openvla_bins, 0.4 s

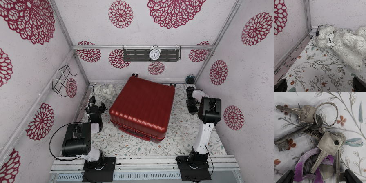R 482 168 1012, 32 66 67, -6 72 -69, 73. L -330 103 907, -35 -51 79, 93 -27 24, 92. Camera 891, 1 -65 -76

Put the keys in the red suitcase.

128 108 104 128 128 128 154 128 128 128 128 128 128 255
